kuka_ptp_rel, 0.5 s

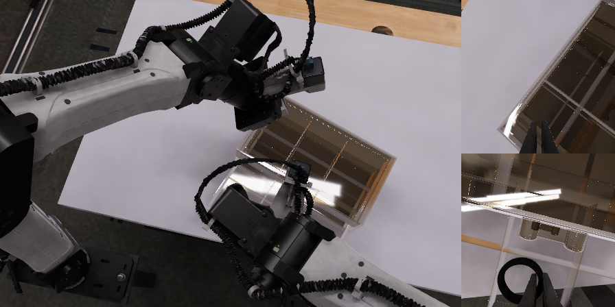R joints 63 67 31 -47 21 69, 136 -95 53, 38 -5 -92, -13 -99 0, 7. L joints -35 99 67 -26 22 32, 313 -63 119, 19 -59 -78, -96 -30 -1, 6. Camera 14 -40 709, 33 7 -94, 20 -98 0

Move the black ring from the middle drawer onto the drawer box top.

R: PTP_REL {A1 -0.59, A2 -4.88, A3 9.09, A4 -12.47, A5 0.02, A6 -0.33}
R: GRIP(0.0)
L: PTP_REL {A1 -0.02, A2 -0.18, A3 -0.29, A4 0.34, A5 -0.12, A6 0.05}
L: GRIP(6.2)
